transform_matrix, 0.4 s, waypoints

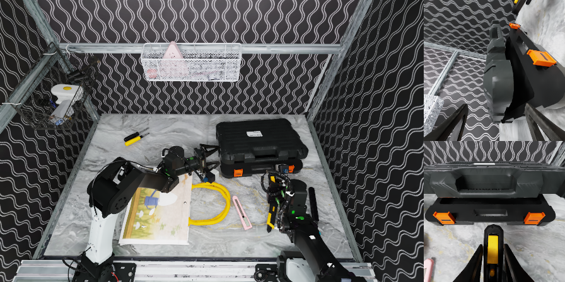R 303 -294 99, 87 10 -49, 10 -99 -1, 28. L 403 -74 124, 41 -91 -10, -27 -1 -96, 76. Camera -129 -58 891, 62 1 -78, 1 -100 0
right matrix: 0.484 0.103 0.869 0.303 0.038 -0.995 0.096 -0.294 0.874 -0.013 -0.486 0.099; gripper: 0.028
left matrix: -0.871 -0.270 0.411 0.403 -0.424 -0.011 -0.906 -0.074 0.249 -0.963 -0.105 0.124; gripper: 0.076

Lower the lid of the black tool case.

right matrix: 0.483 0.103 0.870 0.303 0.039 -0.995 0.096 -0.294 0.875 -0.013 -0.484 0.099; gripper: 0.022
left matrix: -0.868 -0.275 0.413 0.421 -0.427 -0.009 -0.904 -0.111 0.252 -0.961 -0.109 0.118; gripper: 0.075
